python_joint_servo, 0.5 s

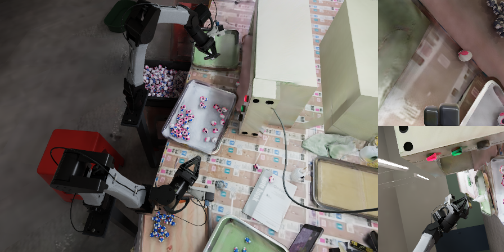R joints 2 93 25 67 -64 100, 326 -69 186, 41 91 -1, -18 7 -98, 44. L joints 54 108 79 -41 38 4, 329 508 121, 66 -14 -74, 47 -69 56, 22. Camera 355 -402 974, -8 51 -86, 99 16 0
right.servo_j([0.029, 1.631, 0.439, 1.167, -1.112, 1.739])
right.gripper.move(0.044)
left.servo_j([0.943, 1.890, 1.383, -0.711, 0.668, 0.073])
left.gripper.move(0.022)

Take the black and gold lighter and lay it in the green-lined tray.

left.servo_j([0.957, 2.110, 1.688, -0.698, 0.410, 0.038])
left.gripper.move(0.016)
